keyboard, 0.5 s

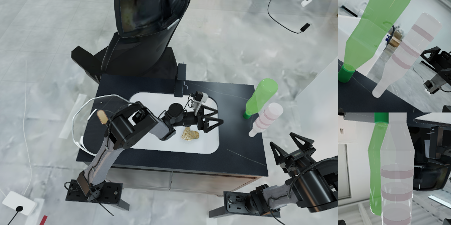R 444 709 283, -40 22 89, -91 1 -41, 91. L 215 734 398, 99 -8 6, 0 -57 -82, 91. Camera 864, 2 87 49, 100 -2 0

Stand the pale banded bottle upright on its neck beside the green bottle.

R> r1
